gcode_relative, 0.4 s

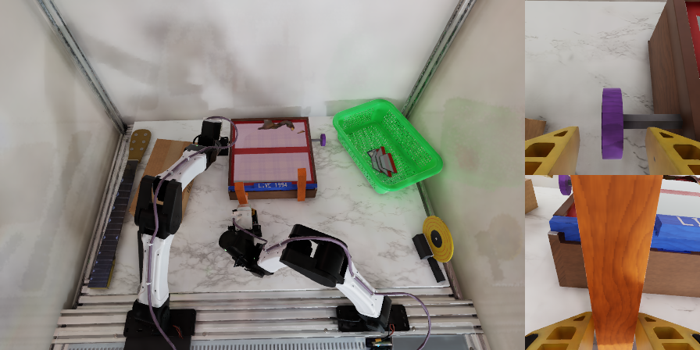R 333 64 43, 97 2 -26, 4 -100 9, 25. L 601 172 77, 73 -1 -69, -1 -100 0, 40. Camera -104 1 986, 52 0 -85, -2 -100 -1

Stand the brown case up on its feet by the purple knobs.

T1 G91 G1 X3.9 Y-1.0 Z-8.1 A-0.5 B0.4 C-0.3 S14.2
T2 G91 G1 X0.0 Y0.0 Z0.0 A0.0 B0.0 C0.0 S39.9
